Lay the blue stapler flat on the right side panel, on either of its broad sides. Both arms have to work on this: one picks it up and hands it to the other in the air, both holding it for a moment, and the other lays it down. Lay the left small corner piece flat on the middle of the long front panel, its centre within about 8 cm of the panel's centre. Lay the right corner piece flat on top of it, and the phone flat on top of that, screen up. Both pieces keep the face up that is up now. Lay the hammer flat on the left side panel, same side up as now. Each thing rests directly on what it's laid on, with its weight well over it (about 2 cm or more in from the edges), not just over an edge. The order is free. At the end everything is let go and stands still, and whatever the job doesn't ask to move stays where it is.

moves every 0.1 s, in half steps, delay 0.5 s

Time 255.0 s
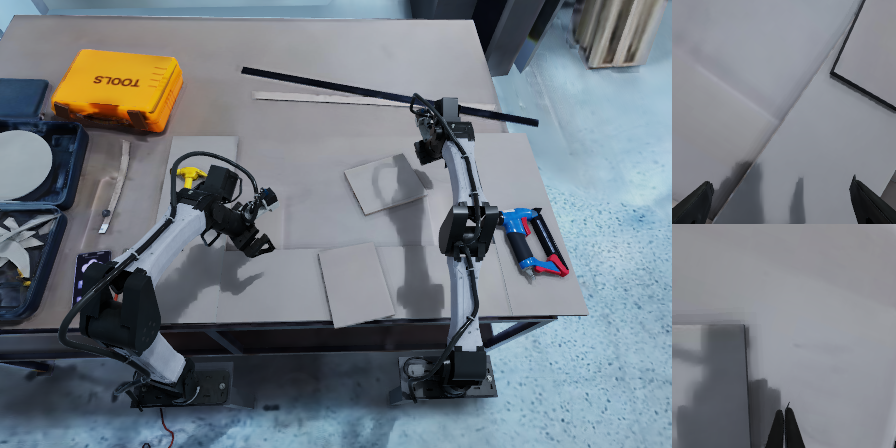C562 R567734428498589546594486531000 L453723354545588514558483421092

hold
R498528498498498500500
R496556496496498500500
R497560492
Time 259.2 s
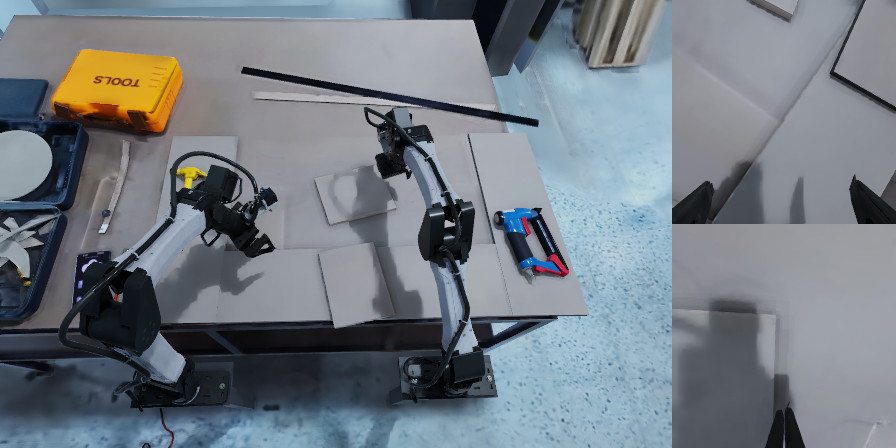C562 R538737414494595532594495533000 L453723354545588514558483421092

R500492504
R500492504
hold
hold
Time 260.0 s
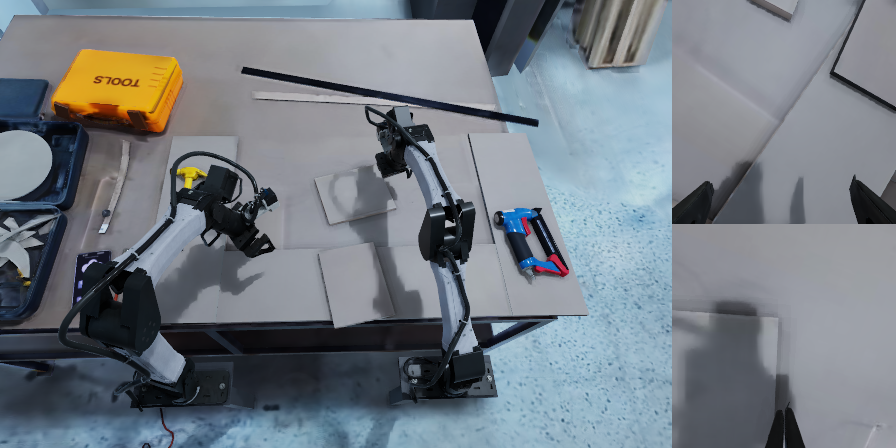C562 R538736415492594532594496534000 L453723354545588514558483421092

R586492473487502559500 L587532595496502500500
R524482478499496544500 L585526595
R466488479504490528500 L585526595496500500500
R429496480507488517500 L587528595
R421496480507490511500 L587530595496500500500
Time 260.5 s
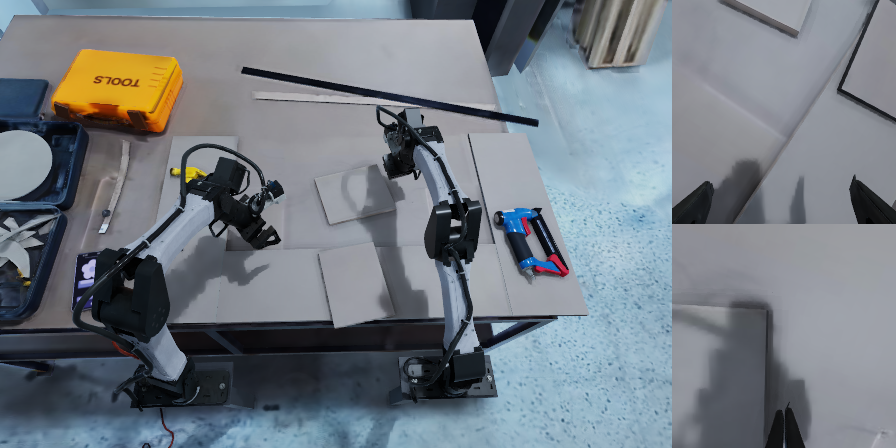C562 R545740414483595527595508531000 L458725362545588514557483420092

R443482483506494506500 L572536558
R467472485 L556538524
R481462492 L545536491
R484462495 L543534485
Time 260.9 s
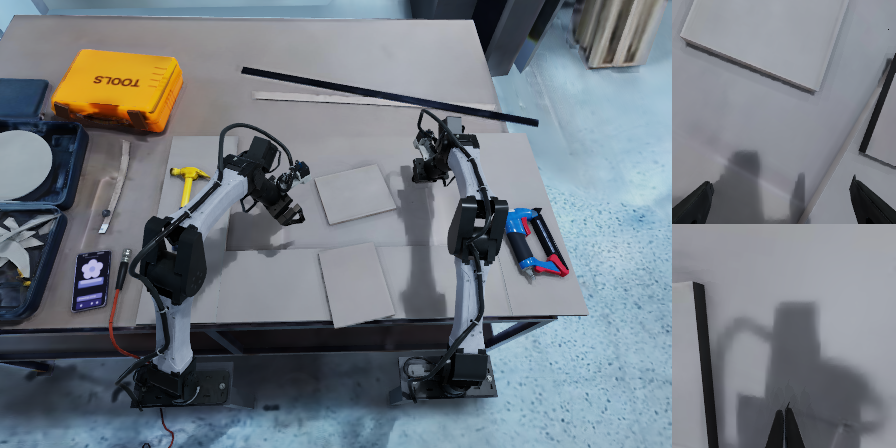C562 R557745412467591525593527525000 L473730379545588511556481419092

R484462495 L526532480
R484464495 L508524479494498504500
R484468497 L503504492
R486480497 L500500496
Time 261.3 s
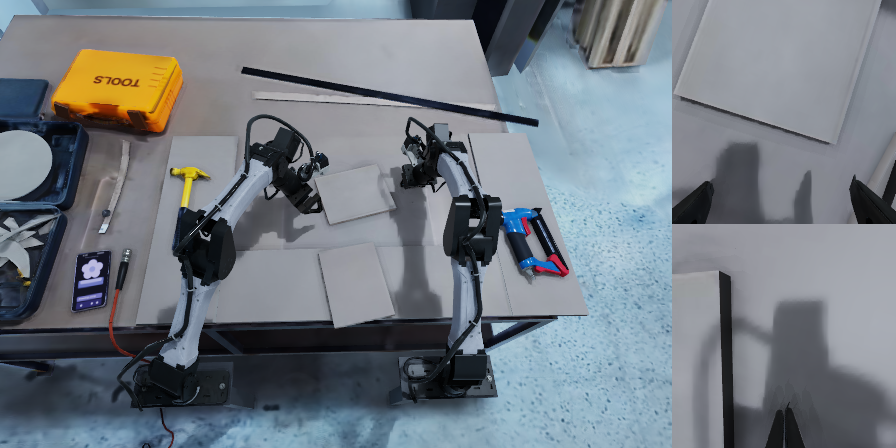C562 R550749410464590524591529529000 L482736389545589508555480419092

R490496495 L500500496
R496508496 L500500496
R500508498 L500502494
R502506500 L500498496
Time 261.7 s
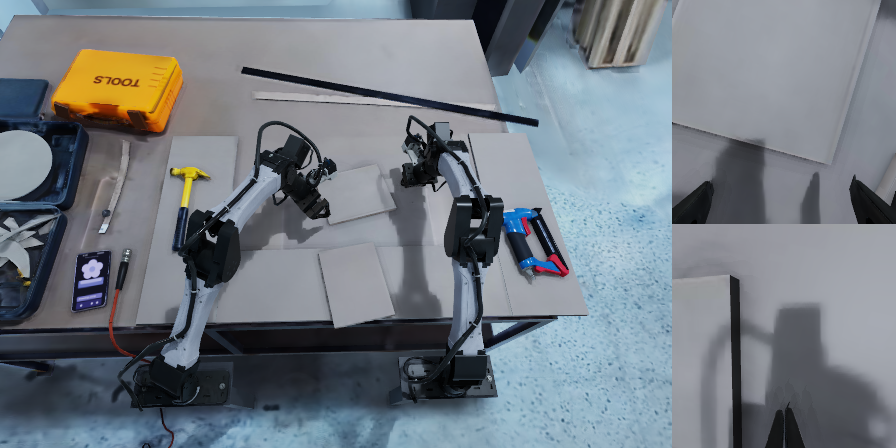C562 R550745410463589526591529529000 L488740387546588509555480419092

R502504500 L502492496
R502504500 L504488498
R502504500 L504488498
R502504500 L504486500
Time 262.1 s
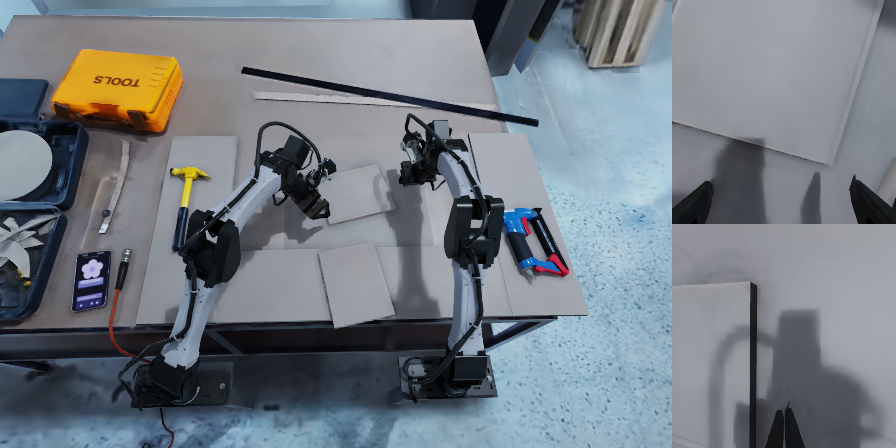C562 R548743410462589527591530530000 L487741387545589509555480419092

R502504500 L502486502
R502504500 L500486504
R502504500 L500492502
R502504500
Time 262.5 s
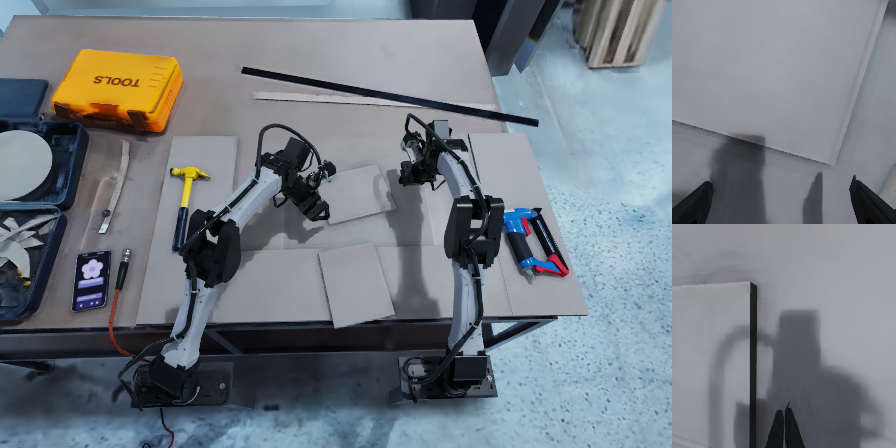C562 R548743410462589527591530530000 L487742386545589508556479420092

R502504500
R502504500
R494512496 L506506498500496498492
R491520491 L510514497498490496492
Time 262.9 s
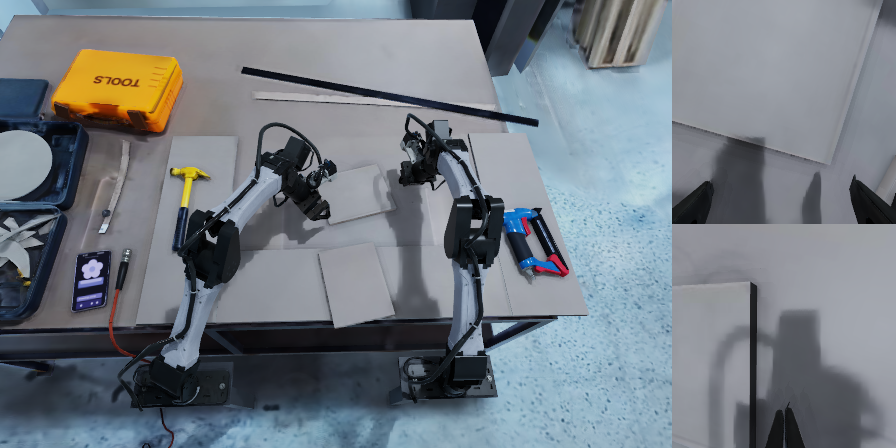C562 R548743410462589527591530530000 L488741386545589509556480419092

R485526485500500500500 L513522491496486498487
R483516485 L513524487492486497491
R483502487504502500500 L511522487492488499500
R485486493506502500500 L509520489494488500491
R485488491 L507516492496488498491
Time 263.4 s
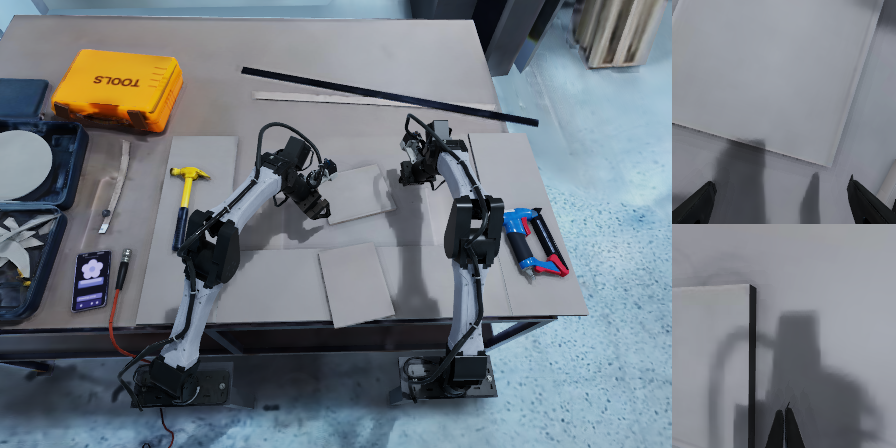C562 R548743410462589527591529530000 L488740387546588510556481419088

R485492493 L507516492496488498500
R487494491504502498500 L507514492494490500500
R491494491 L505510492494494500500
R493494491 L502508494
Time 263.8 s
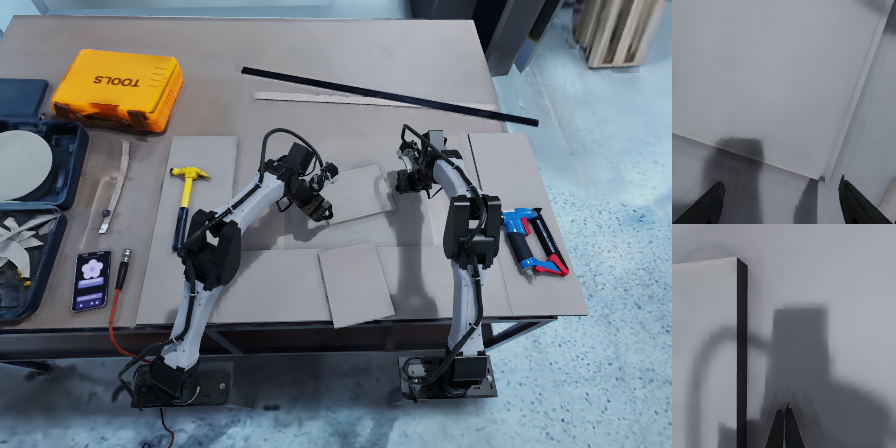C562 R546750408462589527591530530000 L490744386547587512560478423074

R494494494 L500508496
R496494496 L498508496
R496494496 L498508496
R496494496 L500508496
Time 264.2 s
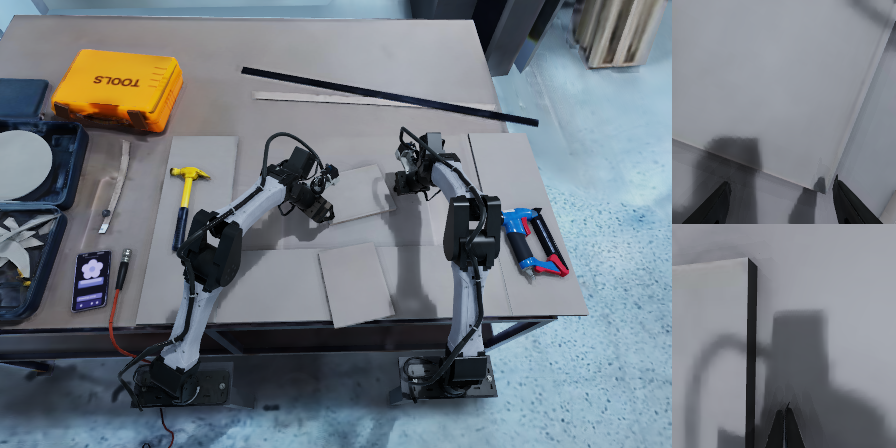C562 R545750407462588529591530530000 L492745385548587514564477427068

R498494496 L500506498
R500494498 L500506498
R502494500 L500504498
R502494502 L500504498
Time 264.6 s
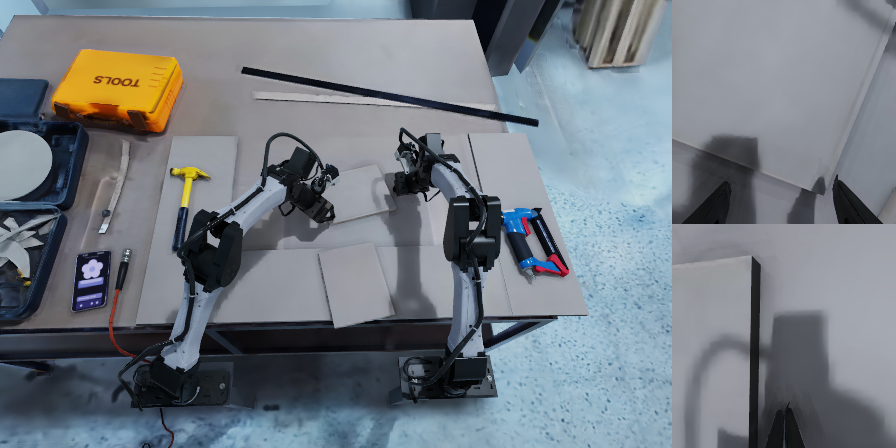C562 R544750407462588529591530530000 L492745385548587514564476427068

R502494502
R502494502
R500496502
R500496502
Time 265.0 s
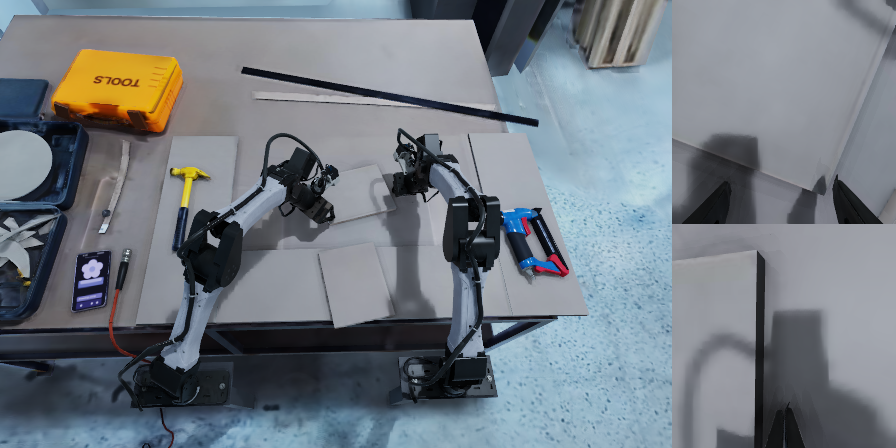C562 R544750406462588529591529530000 L492746385547587513565476428068

hold
hold
hold
R496500502 L506504502502500500500
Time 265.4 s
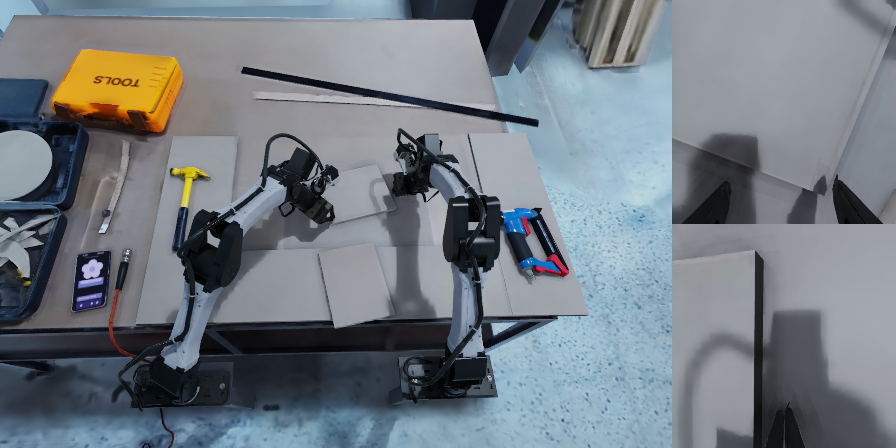C562 R544750406463588529591529529000 L492746385547587513565476428068

R492502501 L510506505506500498500
R488504501 L514510505506500496500
R486508499 L510514501504498498500
R486510497 L508510501
R489514493 L504512496
R485510493500498500500 L509510493500500502500
R479512490498496502500 L513510487500504502500
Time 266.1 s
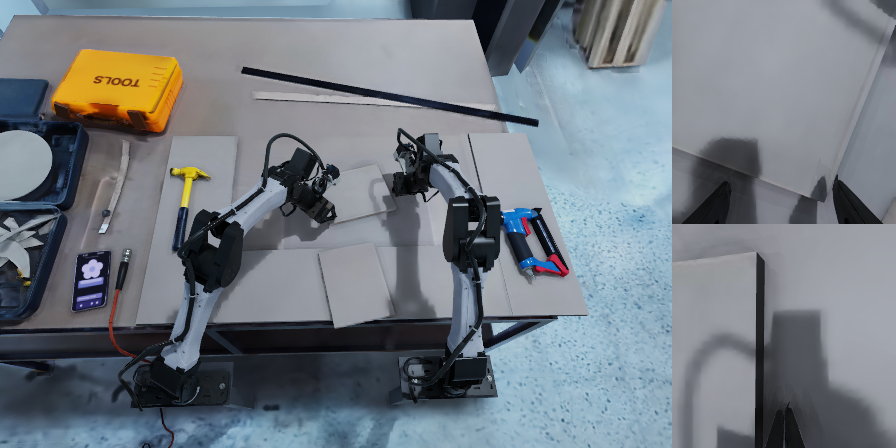C562 R543750406463588529591529529000 L493746386549586515564477427068

R471512490498494504500 L521510484500506500500
R467512487496494506500 L528508480500508498500
R459512485495490508500 L532508476498510496500
R451512482495488512500 L538508475498512494500
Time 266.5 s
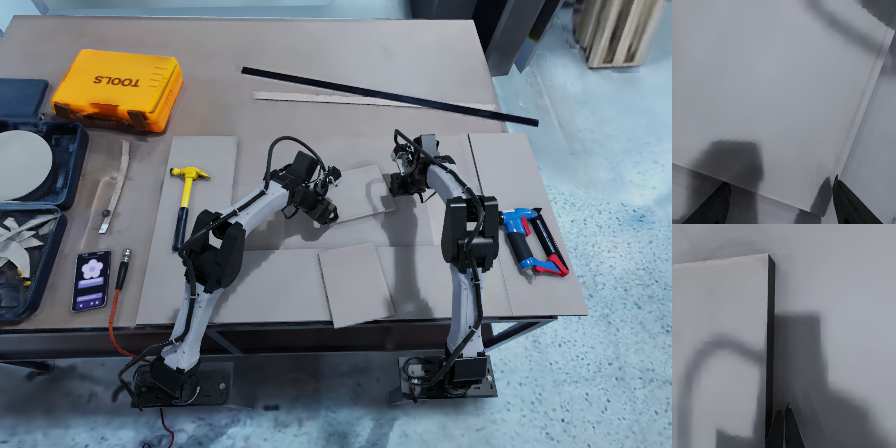C562 R542750406463588530591529530000 L494747386550585517564477427068

R443510479495486514500 L544508471497514492500
R436512477493486515500 L549508470497516490500
R430512474493484517500 L553508468497516490500
R424510472492482519500 L557508464497518488500
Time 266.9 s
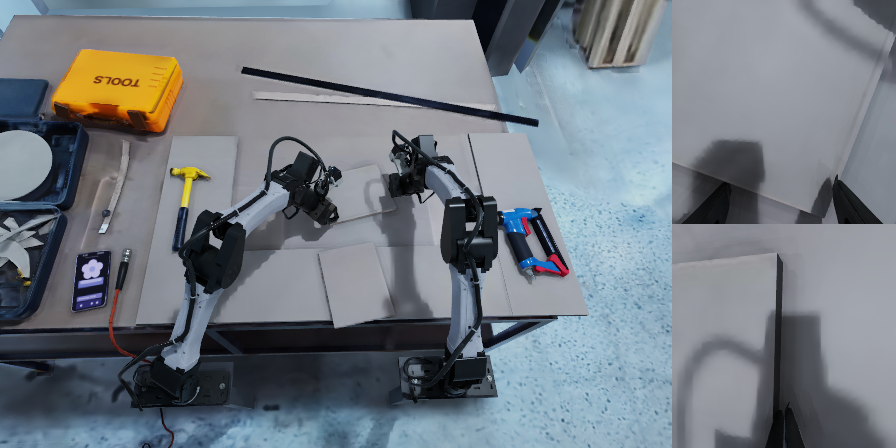C562 R541750406463588530591528530000 L495747386549585518565478427068

R420508472492482519500 L559498465497520486500
R418506469492480521500 L563490465499520486500
R418474475500480522500 L565462469503520482500
R417442483506480523500 L566436473510520481500
R417436483508480523500 L566428473510520479500
R415432487508480525500 L566422475512520479500
R413440485506478525500 L564416479512520477500
R413454481504478524500 L562410483514520477500
R413456481504478524500 L562404483516520477500
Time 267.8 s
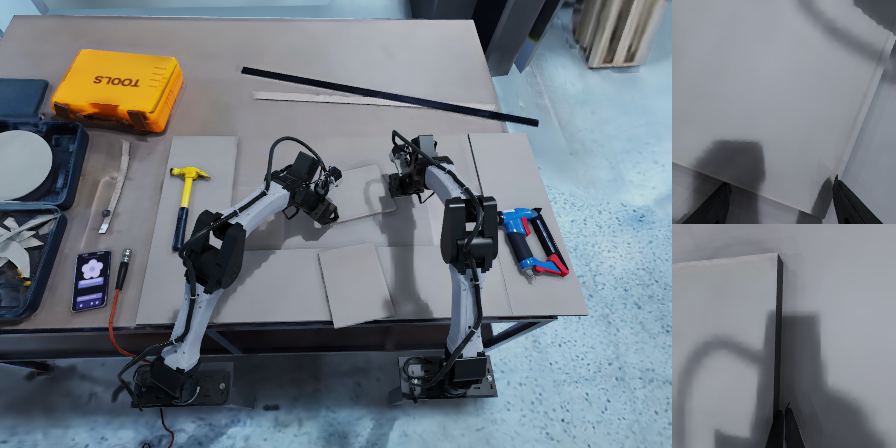C562 R541750406463588530591527530000 L495747386549585518565478427068

R413450481504478524500 L561398485516520475500
R413444481506478525500 L561392485518520475500
R411442481506478525500 L562390483518520475500
R412458449502478524500 L560402455514520477500
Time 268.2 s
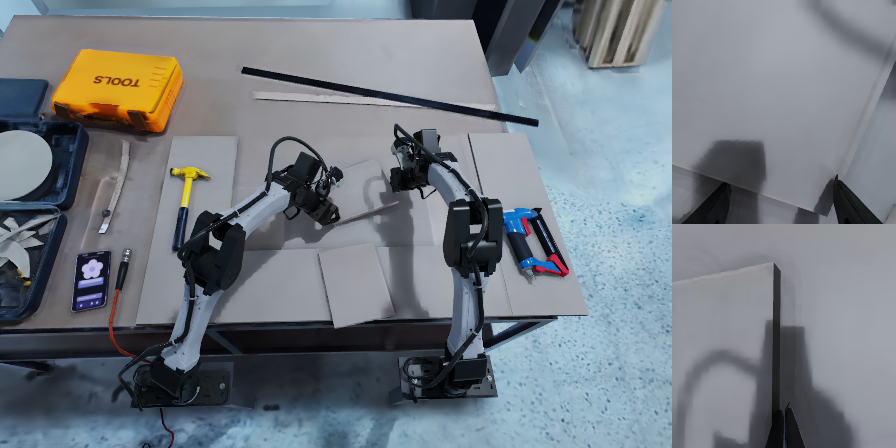C562 R541742407464586535591525532000 L495746385549585518565479427068

R410472417498476526500 L556414424512522479500
R413484409492478525500 L556426420510522481500
R413488405492478525500 L557430418510522481500
R412492401492478525500 L555432416510522479500
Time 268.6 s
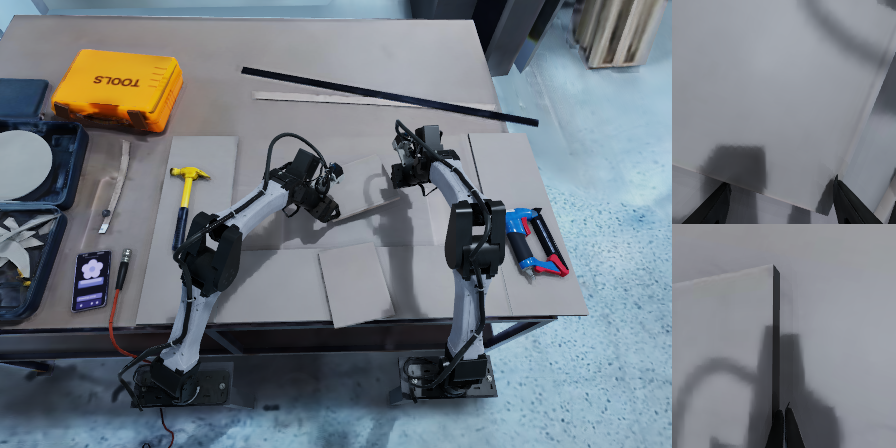C562 R541737408464585539592524532000 L496741385551584521564480426068

R411492405490478525500 L552432422510520481500
R411490405490478527500 L554428422510520479500
R414490401492478529500 L554426420512520479500
R413492403490478529500 L554430426512522479500
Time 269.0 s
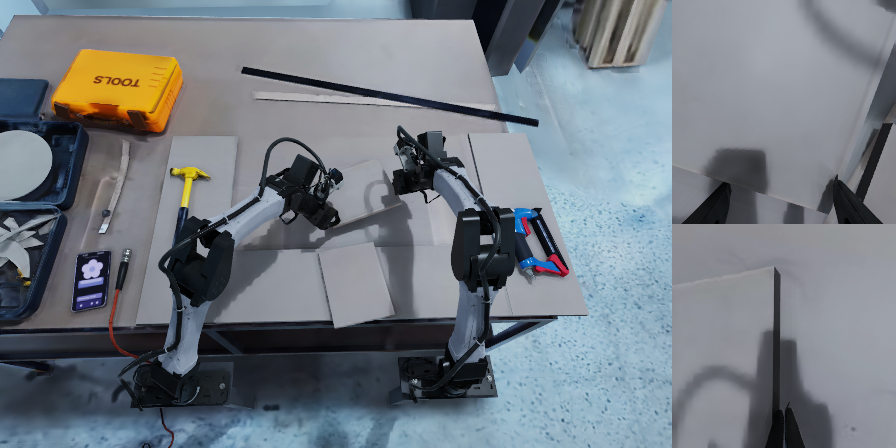C562 R541734400464584540591523533000 L496737377551583520563479425068

R414492401490478529500 L554430424510522479500
R414492399490478529500 L554432422510522477500
R413492403488476529500 L554434426510520477500
R414492401488476531500 L554434426510520477500
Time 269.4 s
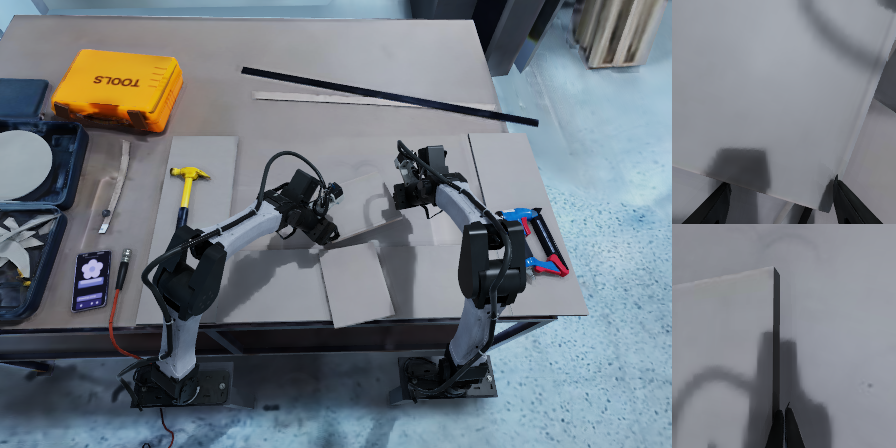C562 R541734387464585539592524532000 L495737365551584518562478425068

R414494397488476531500 L554434422510520477500
R414496401487476533500 L554436430510520477500
R416496401487478533500 L554436430510520475500
R414496395487478535500 L554438426510520475500
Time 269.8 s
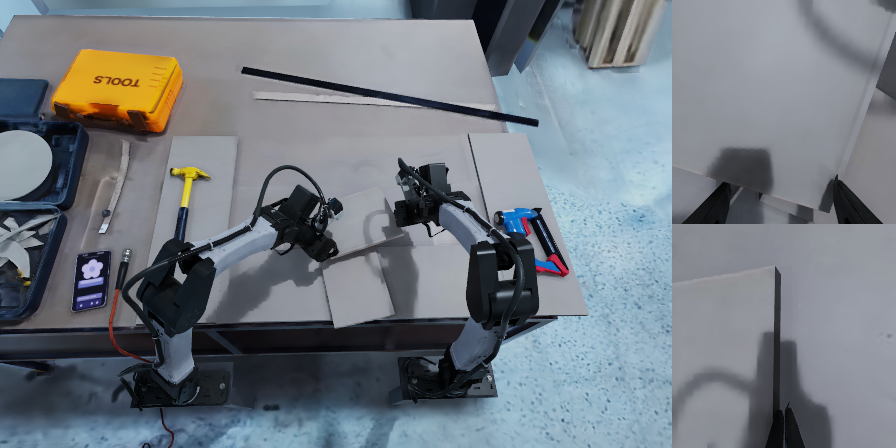C562 R540734375465586538592524531000 L494736353551585516561478424068

R416496401485476535500 L554440430508520475500
R416496401485476535500 L556442430508520475500
R416496395485476537500 L556444428508520475500
R416498397485476537500 L554444432508520475500
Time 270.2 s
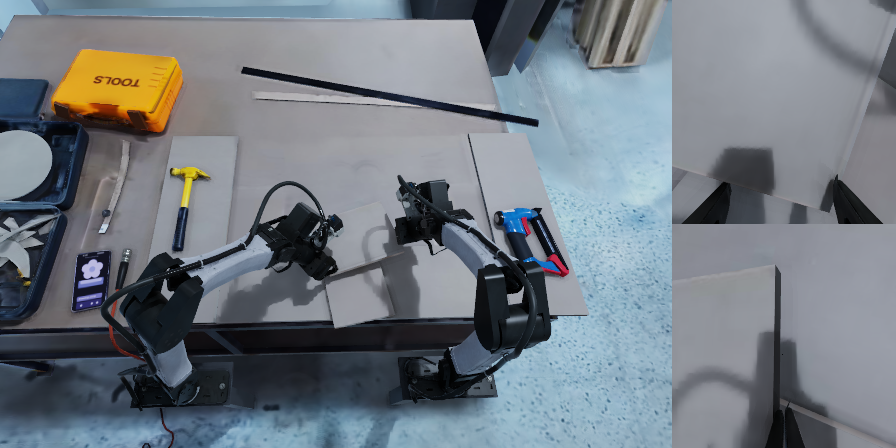C562 R540734363465586536592524530000 L494735341550585515560478423068

R418496397485476537500 L554444432510518473500
R420498393485476537500 L554444428510518473500
R421496408487476537500 L555444442510518473500
R422500426485476537500 L557448462510516473500
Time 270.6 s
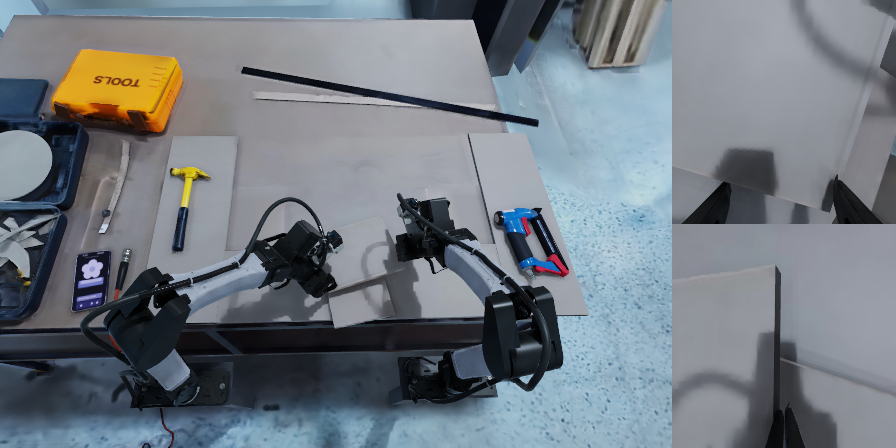C562 R540735351466587536593525529000 L493735330550585513559477423068

R424506440485476537500 L558452480510514473500
R436524453484480529500 L545476491508510481500
R449534466482486523500 L534498501507508489500
R450524472482486523500 L536492505507508487500
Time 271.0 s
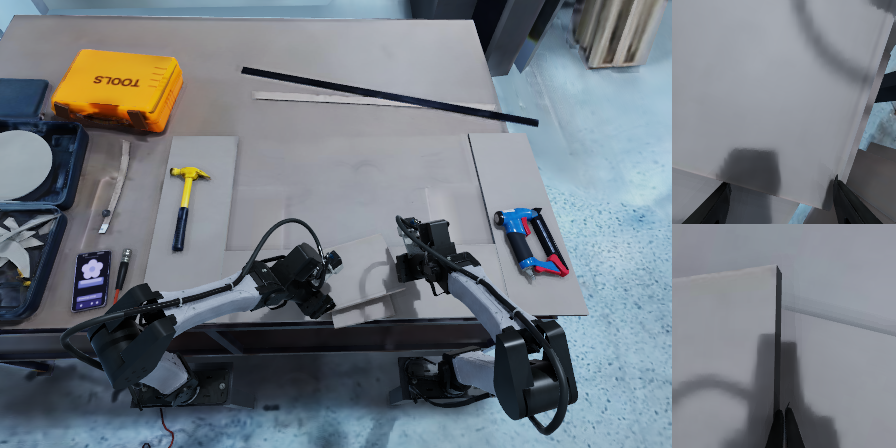C562 R539736339466587536593525529000 L492736318550586511557477421068

R468522479483492517500 L523500508505504492500
R485520489487498509500 L509508511502500498500
R506512498491500507500 L489506511502498500500
R530508506494504506500 L469502514502496502500
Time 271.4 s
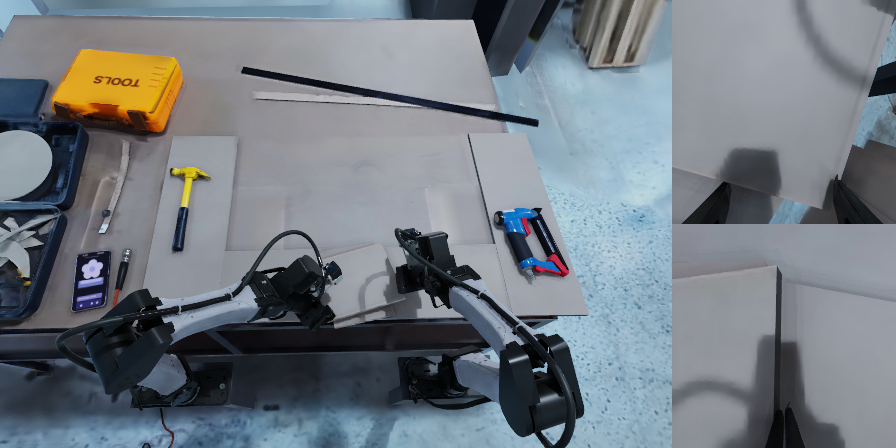C562 R539739334466587536593525528000 L492739314550586511558476422068

R532486506494502504500 L465480511
R530466502494498502500 L465456507
R515430513 L477432506
R508406527508494505500 L487416511
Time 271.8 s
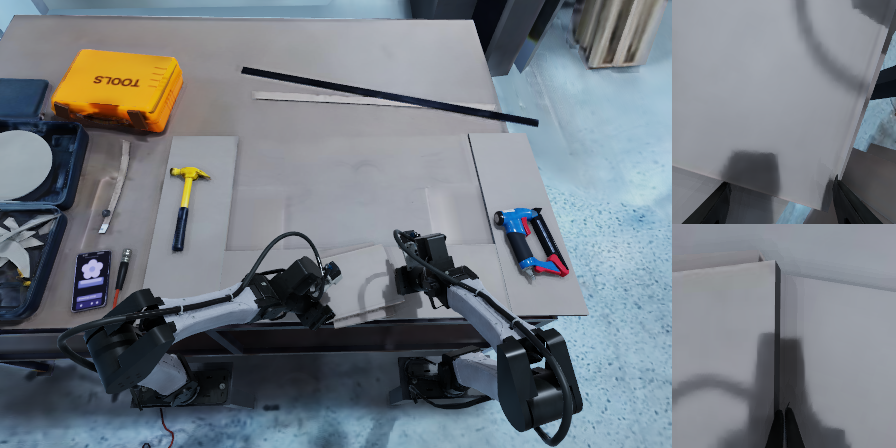C562 R539741334466588535593525527000 L492740314551585513558477422068

R502432524508494505500 L503428518506502494500
R500464522506496502500 L510452521509502493500
R499490512 L507480517506502496500
R499496510 L503490514
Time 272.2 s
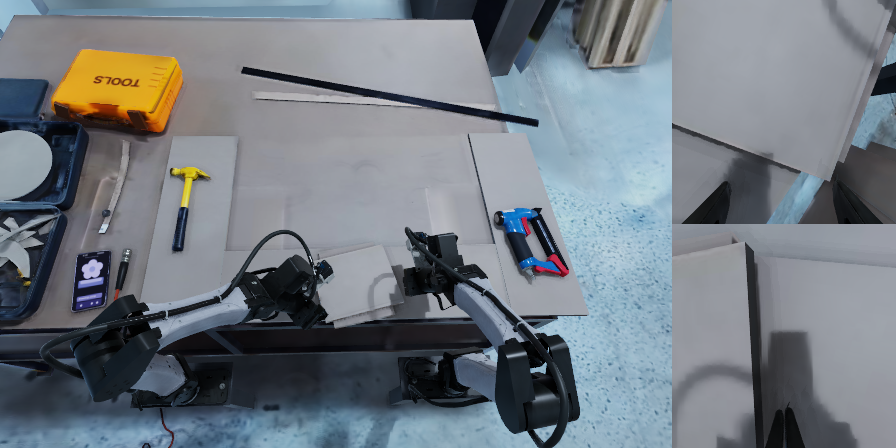C562 R544740332467589530594527522000 L486737313548587513560477424068

R499494512 L503490514
R499494512 L503490514
R499498510 L503490512
R500504504 L503494508
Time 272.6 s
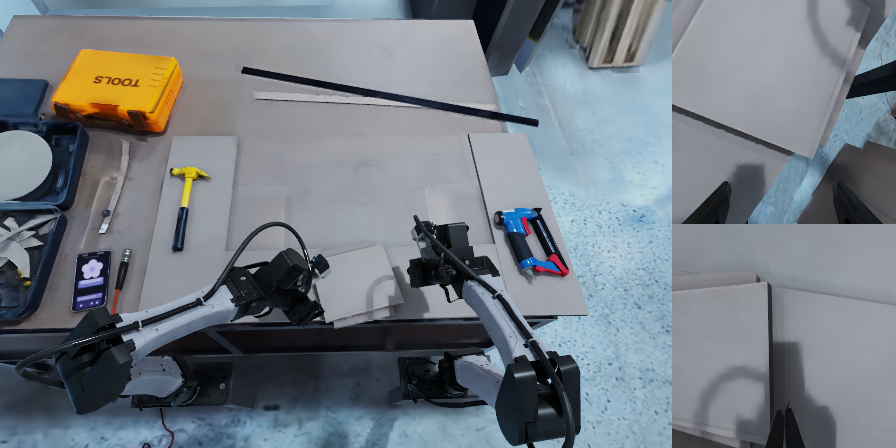C562 R545730334466588533593527524000 L485728313550586513560477423068

L502498504
hold
hold
L500504500
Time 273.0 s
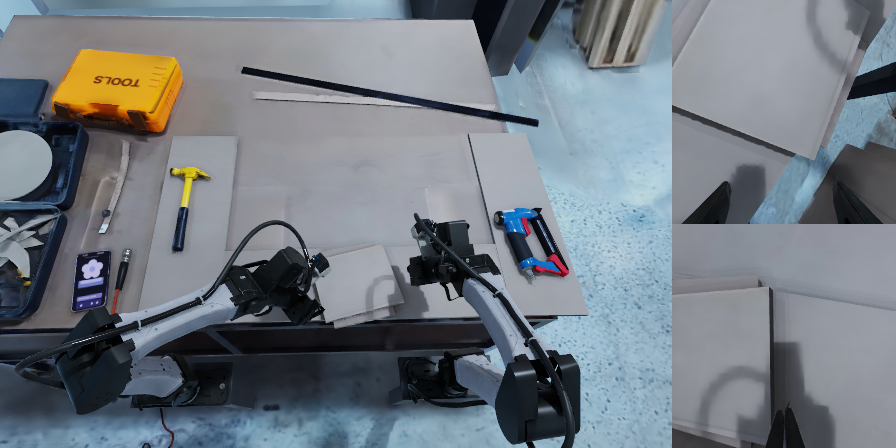C562 R545729335465588533593527525000 L486727314550585514560478423068

L500504500
L500504500
L500504500
hold
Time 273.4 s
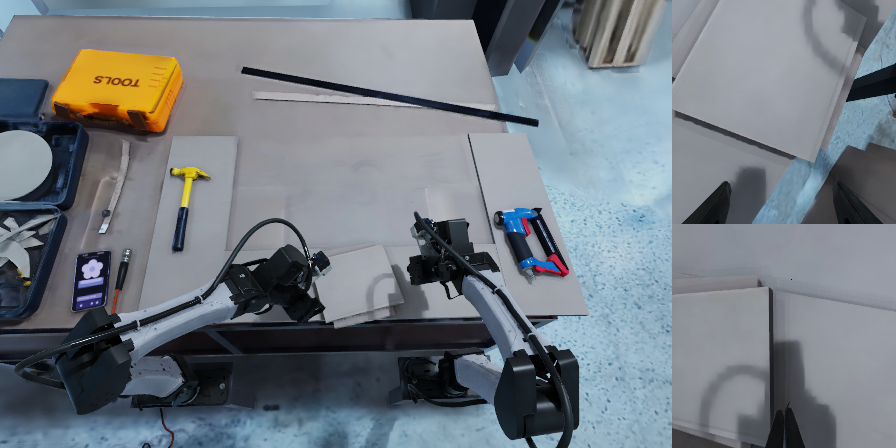C562 R545730335465588532593528525000 L486727315551585515559478422068

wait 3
R526470500 L464470499
R550438502 L428438498
R563436517506498500540 L415426505502496498500
R560452529512492501540 L429428512509496493500
R558474523508490501527 L431452509506496496500
R559486521504488500540 L425476504502492500500
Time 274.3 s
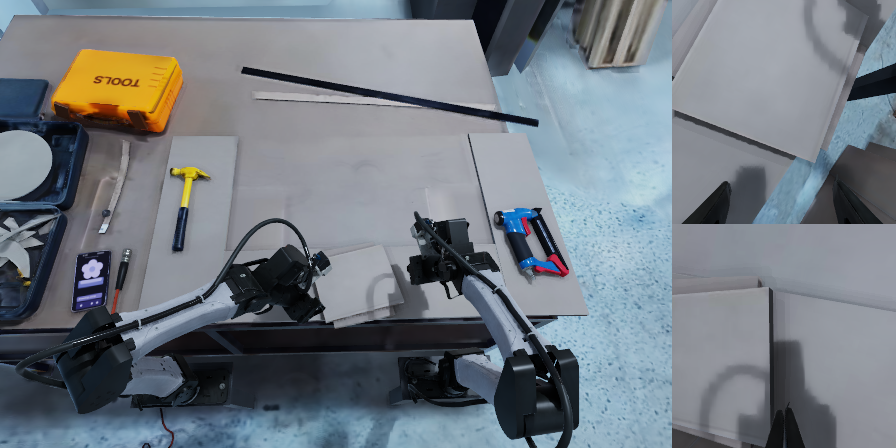C562 R545729335465588531593528524000 L485727315549586514560478423068

R558488523504488500540 L423486508502490502500
R558488525506488500529 L421494508500488504500
R539492517506488500512 L442502501500494504500
R515494509504490500505 L442506499500494504500
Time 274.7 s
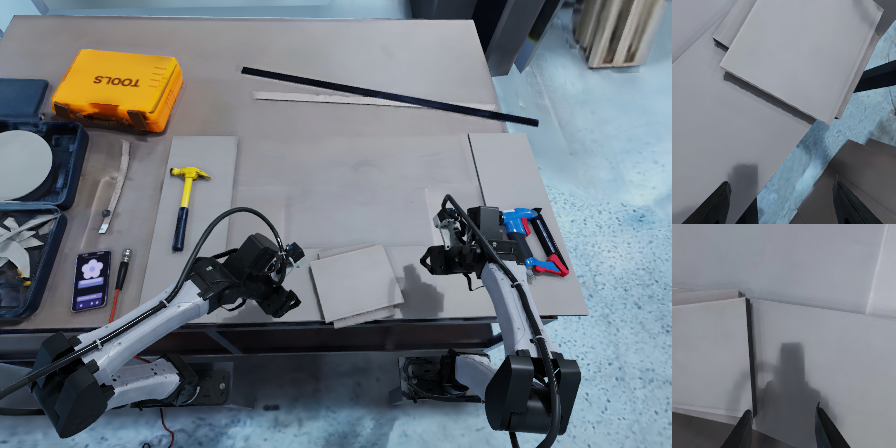C562 R557720337466588533594529520040 L470719316546588515565479427068

R498496502504490500500 L432510497498490506500
R496498500502494502500 L418512498497486508500
R496500500 L438514493498492506500
L438514495498494506500
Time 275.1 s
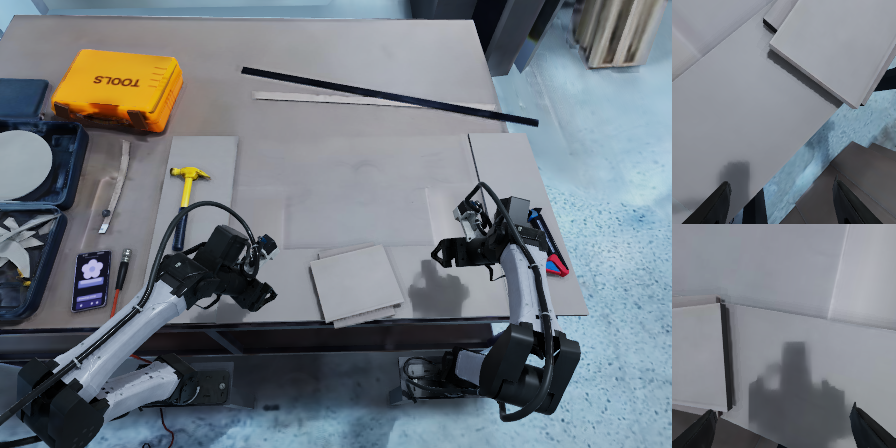C562 R568719341465588532593529520089 L457716319541589519573480434068

R496500500 L430516495495492508500
L420516498495488508500
L442512495498494506500
L442510495500496506500
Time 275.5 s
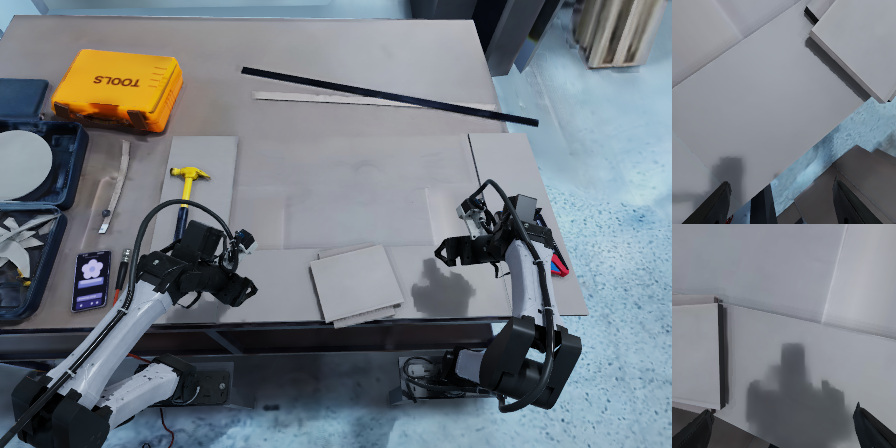C562 R570718342465588532593529524091 L446716321537590522579482441068

L434510499497492508500
L422510502497488508500
L444508502500494506500
L441506505499494508500
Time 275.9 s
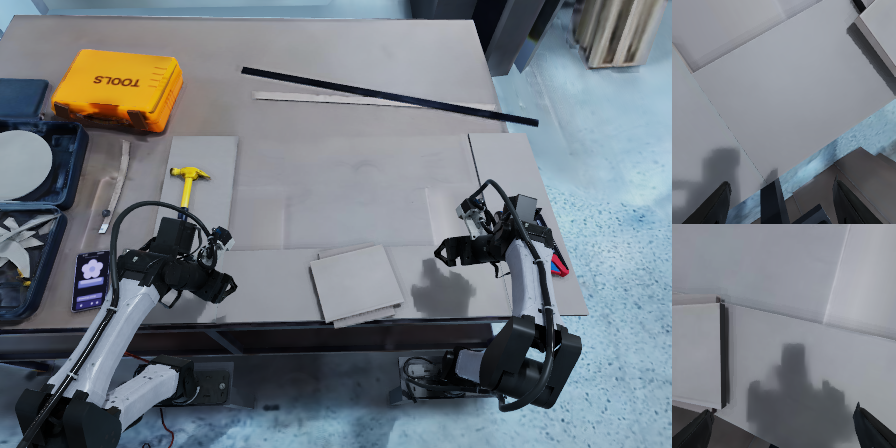C562 R569718342464587532592529525091 L433717323530593523586485451068

L433504507499492510500
L419504510497488512500
L439502507499494510500
L437504507499492510500
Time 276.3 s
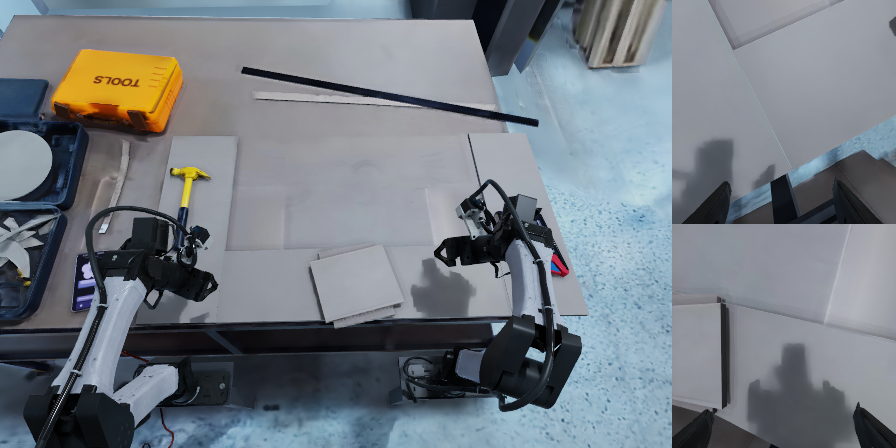C562 R569718342463587532592530525091 L421718323525594523590486459068

L429504506497490510500
L415504509497486512500
L437504507497492510500
L437504507497492510500
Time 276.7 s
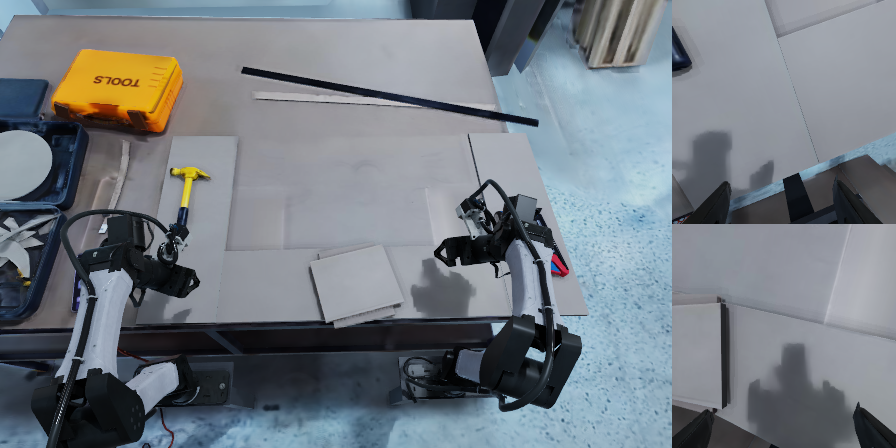C562 R569718342463587532592530525091 L409719325519595524594489467068

L427502510499490512500
L413504513499484514500
L435502509499490512500
L435502507497490510500
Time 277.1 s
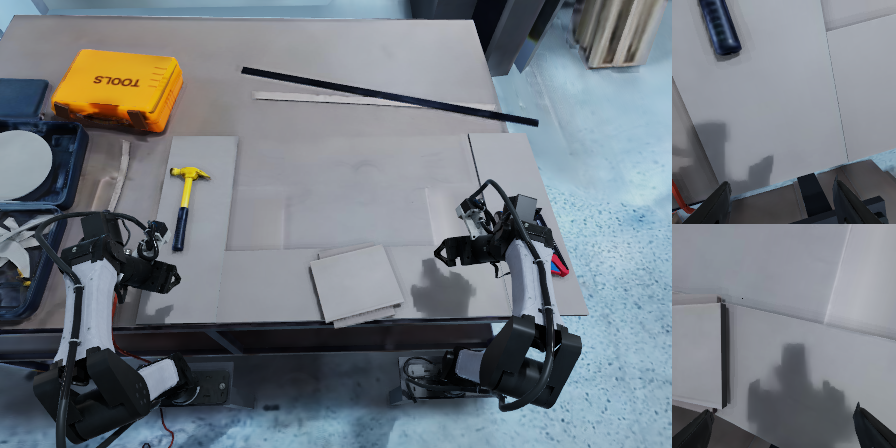C562 R569718342463587532592530525091 L399720326514596523597492475068

L427502510497486512500
L413504511497484512500
L433504507497488510500
L433504507497488510500
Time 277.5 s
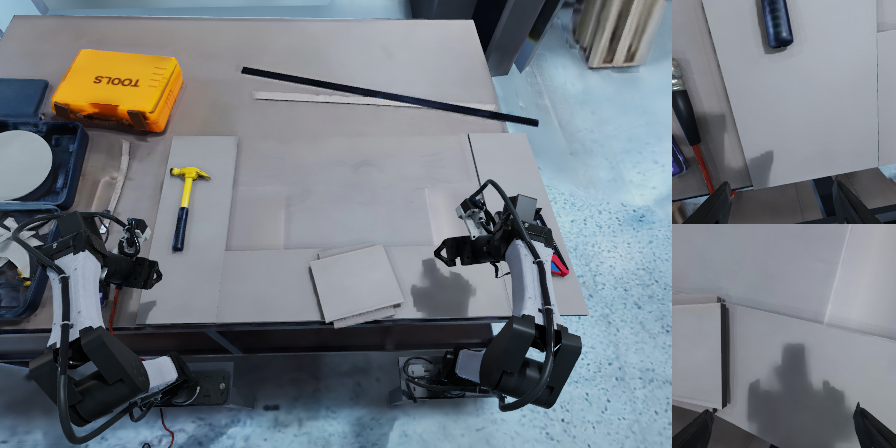C562 R569718342463587532592530525091 L386720328507597522599496484068

L427504510497486512500
L413504511495482514500
L433504505495486510500
L431504505495484510500
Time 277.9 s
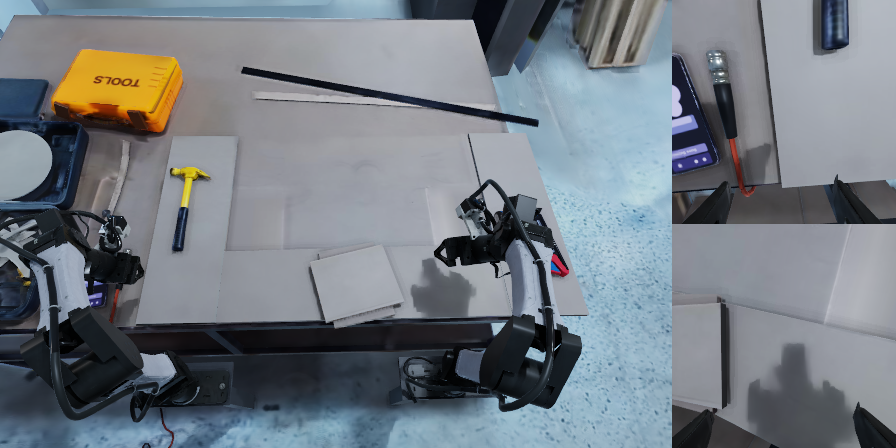C562 R569718342463587532592530525091 L374721330501598521600500493068

L425504508497482512500
L411506511497480512500
L433506505495482510500
L440514503495482508525
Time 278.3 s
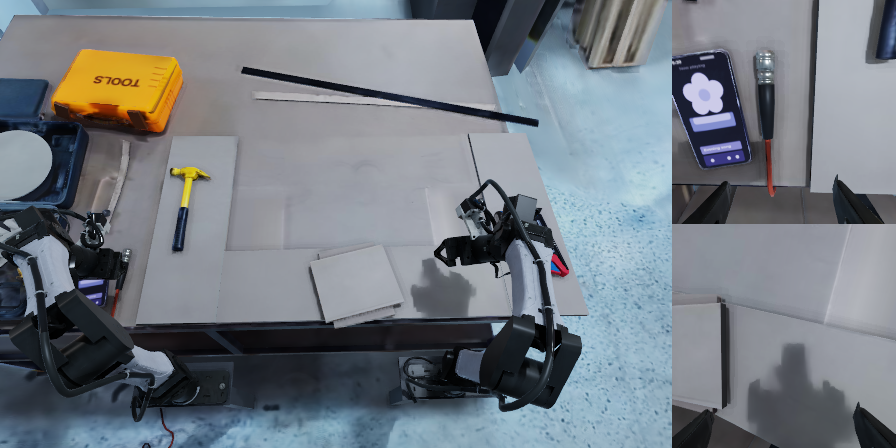C562 R569718342463587532592530525091 L362722332495598519600505501068

L446522504497484508525
L446526504497484508512
L466520499496488506500
L482522499498492504500
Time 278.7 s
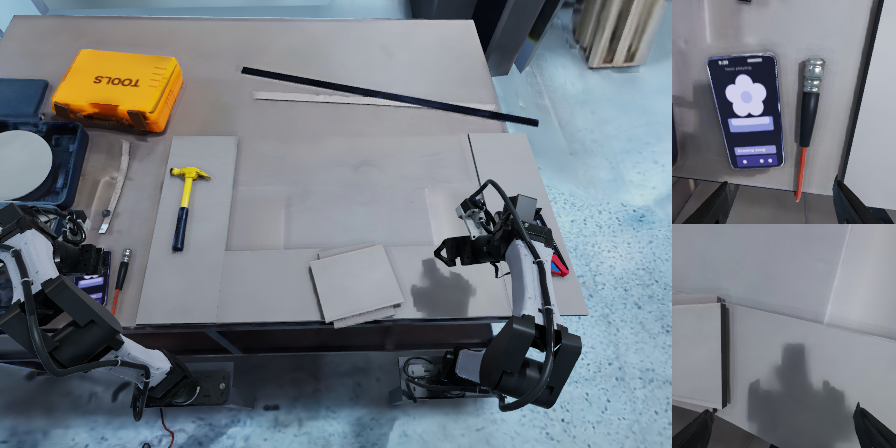C562 R569718342463587532592530525091 L350723334489598517599510509068

L490524499500494504500
L496530496498494500500
L505540488496494496500
L509542487494494496500
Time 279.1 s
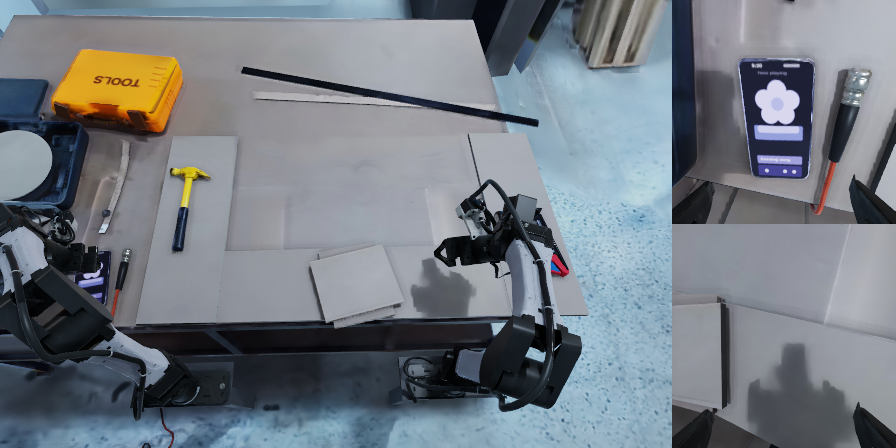C562 R569718342463587532592530525091 L342726335485598514598513515091

L509540485494494496500
L509538487494496496500
L509540487494496496500
L509536487494496496500
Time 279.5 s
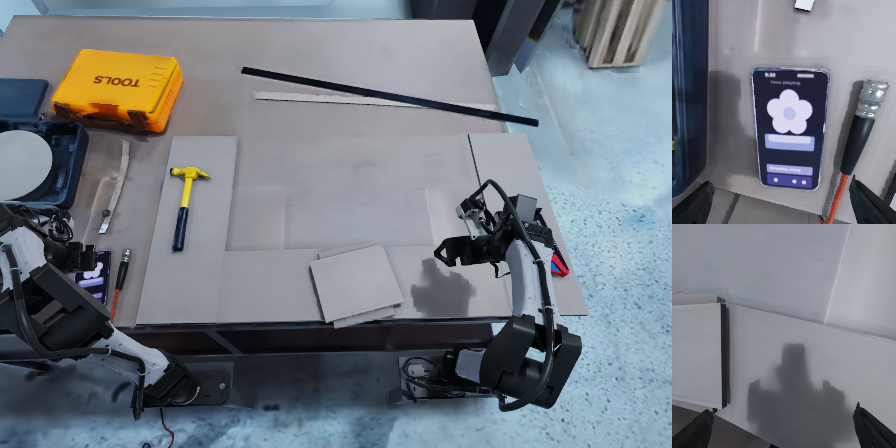C562 R569718342463587532592530525091 L339727336481597516597516516091

L509530487494496496500
L509524487496496498500
L509522487496496498500
L509520487496496496500
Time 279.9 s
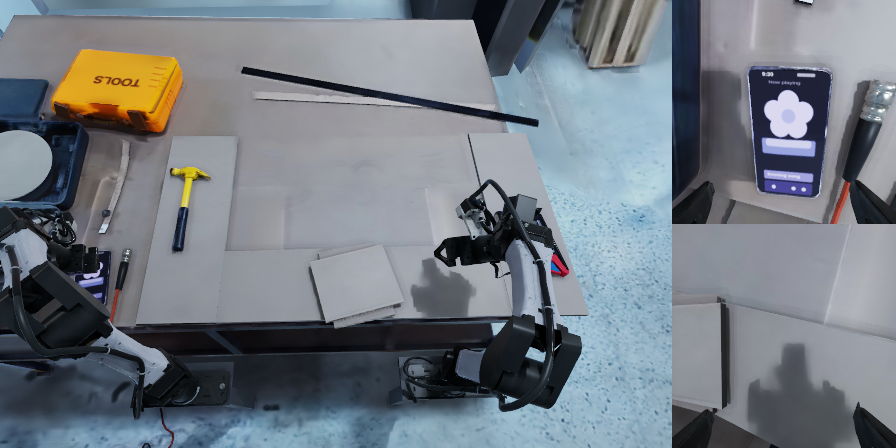C562 R569718342463587532592530525091 L339730336481597516597516517091

L509516487496496498500
L507512491
L503508492
hold
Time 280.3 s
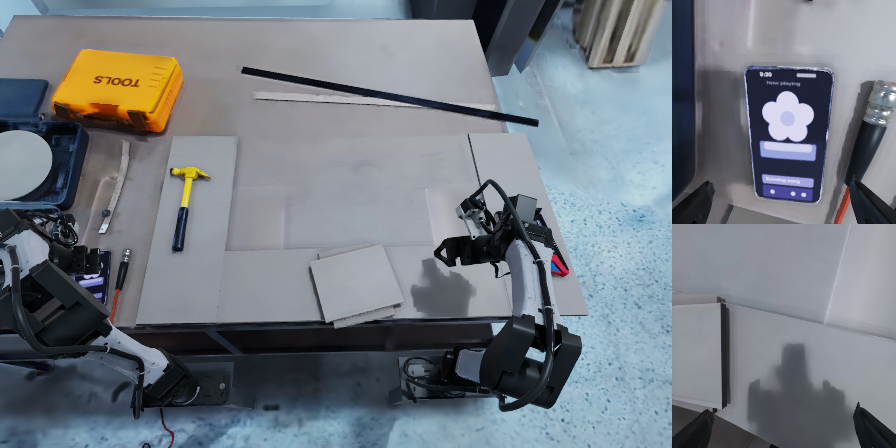C562 R569718342463587532592530525091 L339732336482597515597516517091

hold
hold
hold
L506526498498502498500
